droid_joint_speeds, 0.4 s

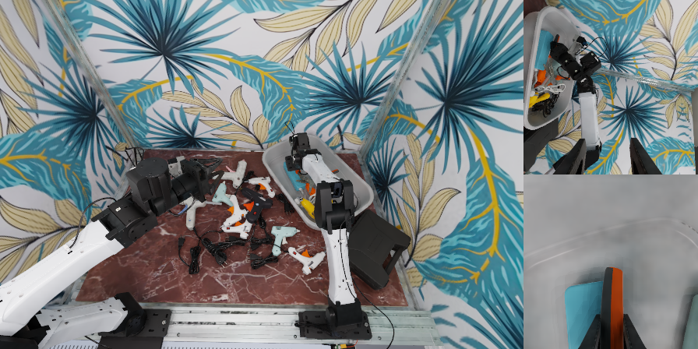R joints 8 144 123 -33 4 -6, 622 -225 51, 59 2 -81, 19 -97 12, 18. L joints -38 68 66 -8 3 -99, 320 46 375, 74 -64 -19, 26 1 97, 37. Camera -65 -66 832, 62 -1 -78, 1 -100 1

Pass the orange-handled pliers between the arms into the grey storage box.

[0.00, -0.01, -0.01, 0.01, 0.00, 0.00, 1.00, 0.00, 0.00, 0.00, 0.00, 0.00, 0.00, 0.59]
